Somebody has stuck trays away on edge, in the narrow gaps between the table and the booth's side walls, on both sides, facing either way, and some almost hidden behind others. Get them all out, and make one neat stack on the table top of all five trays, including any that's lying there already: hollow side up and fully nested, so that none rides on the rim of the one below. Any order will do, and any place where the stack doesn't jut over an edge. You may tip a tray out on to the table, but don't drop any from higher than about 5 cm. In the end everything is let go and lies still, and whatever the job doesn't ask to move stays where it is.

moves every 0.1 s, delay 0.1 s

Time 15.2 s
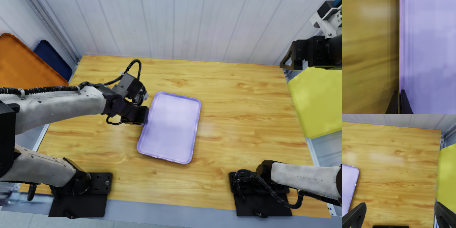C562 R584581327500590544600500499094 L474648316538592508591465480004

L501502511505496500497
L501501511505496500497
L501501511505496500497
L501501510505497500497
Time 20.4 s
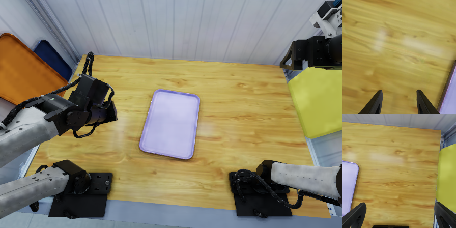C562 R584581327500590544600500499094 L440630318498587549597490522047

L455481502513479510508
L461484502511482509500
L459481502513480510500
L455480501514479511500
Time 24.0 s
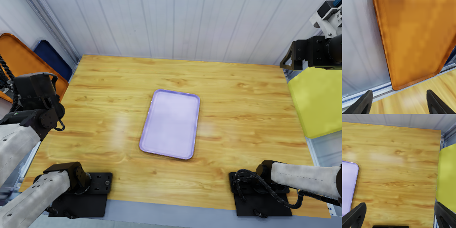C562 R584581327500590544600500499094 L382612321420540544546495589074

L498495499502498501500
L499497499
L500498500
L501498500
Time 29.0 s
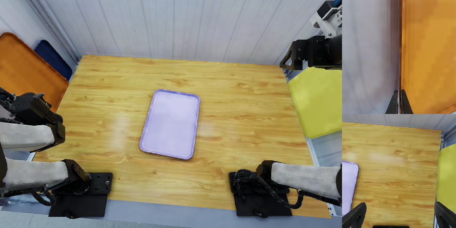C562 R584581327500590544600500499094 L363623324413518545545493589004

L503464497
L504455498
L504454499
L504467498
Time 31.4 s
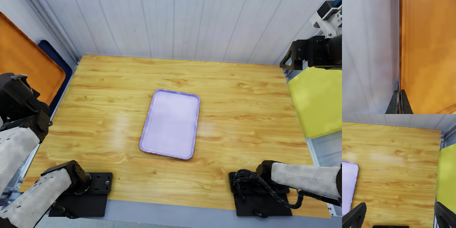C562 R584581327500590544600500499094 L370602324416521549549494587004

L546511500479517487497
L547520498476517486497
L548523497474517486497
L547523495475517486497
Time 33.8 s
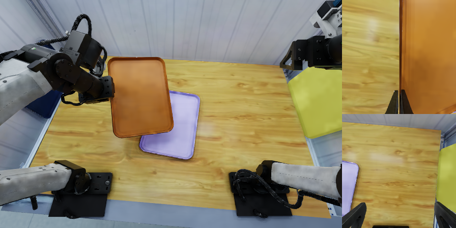C562 R584581327500590544600500499094 L450617324516595526598482508004

L537533493485518490497
L534530493486517490497
L537532492485518490497
L538533491485518489497
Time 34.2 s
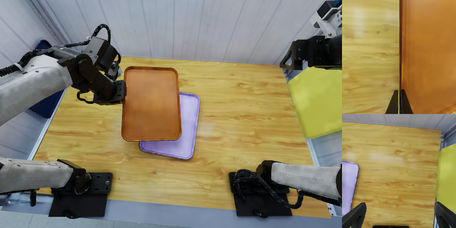C562 R584581327500590544600500499094 L457623324524596515597476500004

L535530490486517490497
L531529489487515490497
L527525489488514491497
L525524489489513492497
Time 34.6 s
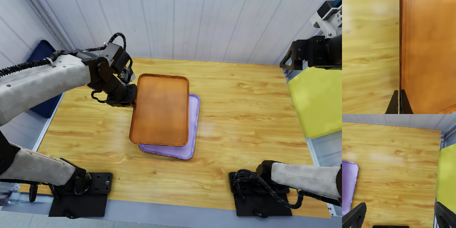C562 R584581327500590544600500499094 L466631325532595503594468491004

L519519488490511494497
L515518487491509495497
L513517486491508496497
L512519486491507497497
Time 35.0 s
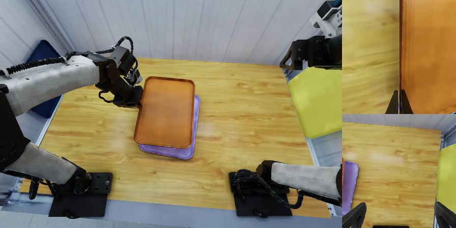C562 R584581327500590544600500499094 L470634326535594500593465488004

L511520485491507497497
L509518485491506497497
L508519484491506497497
L508521482490506498497
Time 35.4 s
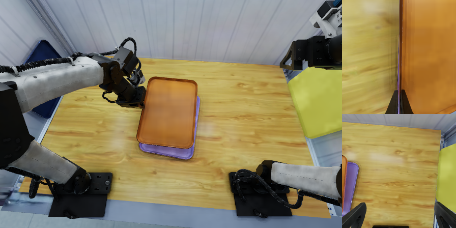C562 R584581327500590544600500499094 L472636327537593500592464486004

L508522481489506498497
L506521479489506499497
L503518479489505499497
L502516479490505499497
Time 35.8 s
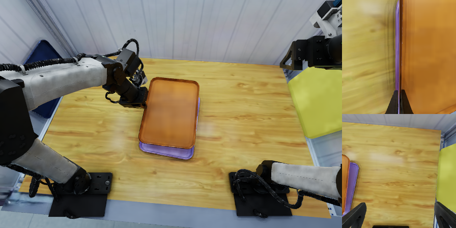C562 R584581327500590544600500499094 L474637327537593500592463485004

L501516479489505499497
L501516479489505499497
L501516479489505499497
L500514480490504500497
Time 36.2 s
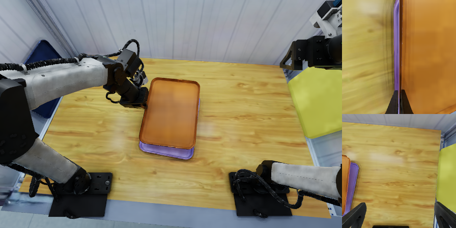C562 R584581327500590544600500499094 L474638327538592498591462485004

L498511482492503501497
L497506486494502501497
L497503491496501501497
L497502495
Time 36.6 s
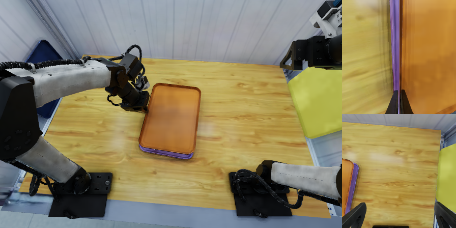C562 R584581327500590544600500499094 L475641323539592492590460484004

L498502497
L498501499
hold
hold
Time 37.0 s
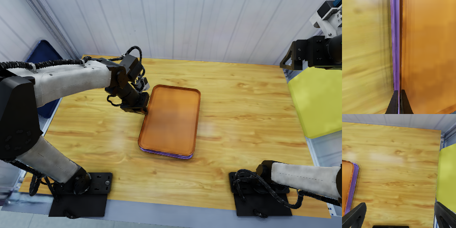C562 R584581327500590544600500499094 L474641322538592490591461485004

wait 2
L500501501
L500502501
L501505500
L502508499501500501497
L502507500
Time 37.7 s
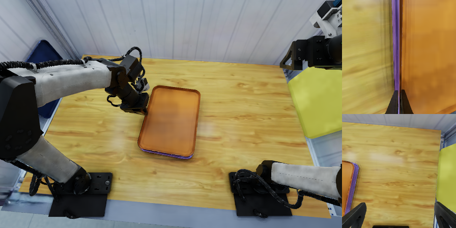C562 R584581327500590544600500499094 L474642322538592489591461485004

L503506502
L504505505503500500497
L503506506503499500497
L503507505503499500497
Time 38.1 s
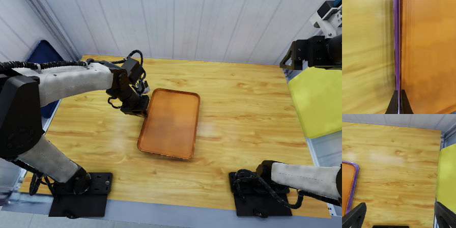C562 R584581327500590544600500499094 L474644320537592487591462485004

L503506506504499500497
L503504506504499500497
L503502507504499500497
L503501508504499500497
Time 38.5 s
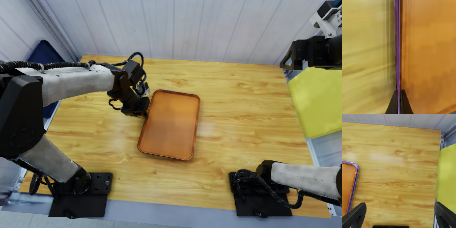C562 R584581327500590544600500499094 L474645320537592487591462485004

L502501507504499500497
L502501507504499500497
L502501506503499501497
L501500505
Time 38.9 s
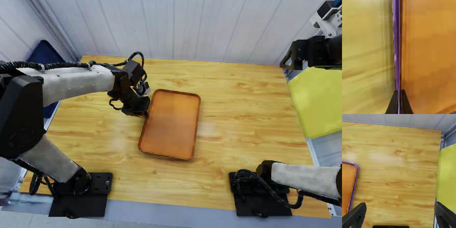C562 R584581327500590544600500499094 L475645321537592489591462484004

L500500504
L500499503
L500499502
L500499502
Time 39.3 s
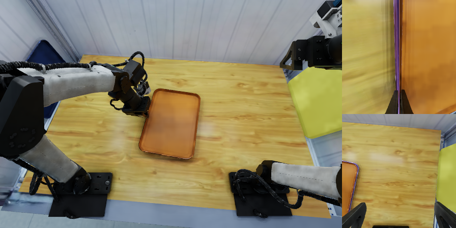C562 R584581327500590544600500499094 L475646321536593490591463484004

L501499502
L501499501
L501499502
L501499502
L501499501
L501499501
L501498502
L501497502
L501495502
L501493501
L501492501
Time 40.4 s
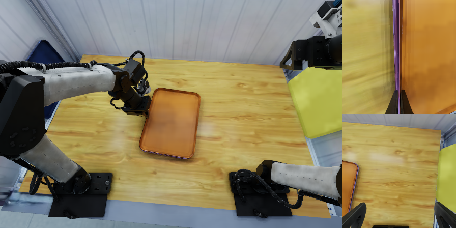C562 R584581327500590544600500499094 L475645322536593491591462484004

L500493499
L500495498
L498498496
L498500495
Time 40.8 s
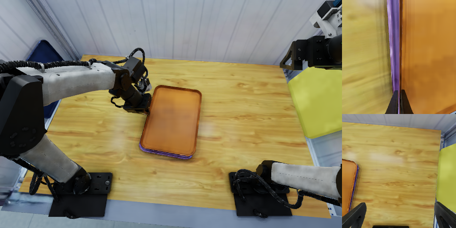C562 R584581327500590544600500499094 L476644323537592492591462483004

L498501495
L498503495
L498504495
L498504495
L497503494
L497502495
L497502495
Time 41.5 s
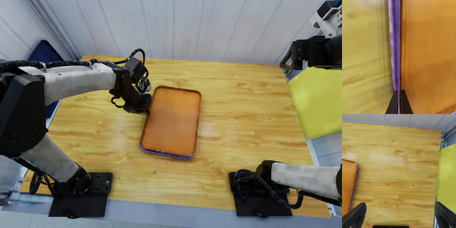C562 R584581327500590544600500499094 L476645323537593491591462484004

L498502495
L497502495
L497502495
L498502495
L498502495
L498502495
L498502496
L499501497
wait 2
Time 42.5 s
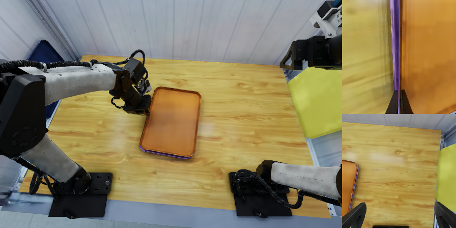C562 R584581327500590544600500499094 L476645323537593491591462484004

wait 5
L499500498
L499500498
L498500497
L497500496499500499497
L496500496
L494499496
L493499497
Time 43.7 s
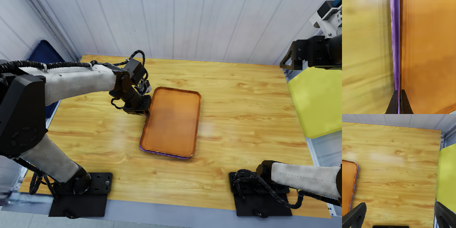C562 R584581327500590544600500499094 L476646323537593491591462483004

L492499497
L493498499
L492498501
L492498503
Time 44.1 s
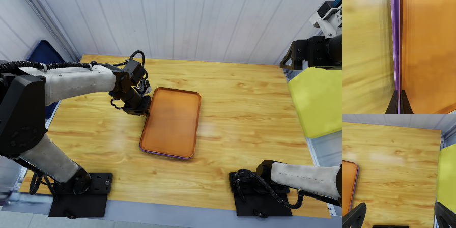C562 R584581327500590544600500499094 L475646322537593490591462483004

L493498507
L495498509
L496498510
L497498511
